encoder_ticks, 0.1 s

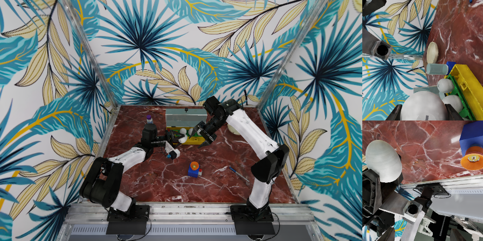R joints 32 108 114 -87 -39 71, 267 -20 257, -23 61 -76, -64 -68 -35, 58. L joints -19 87 42 25 54 96, 319 44 192, 25 -95 -20, -23 15 -96, 44. Camera -106 55 889, 62 -1 -78, 0 -100 1
2410,3271,3349,1060,1607,2861,58,1830,3040,2525,2335,2665,3146,44

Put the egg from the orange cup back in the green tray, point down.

2410,3271,3349,1059,1606,2860,59,1848,3051,2605,2155,2638,3078,40
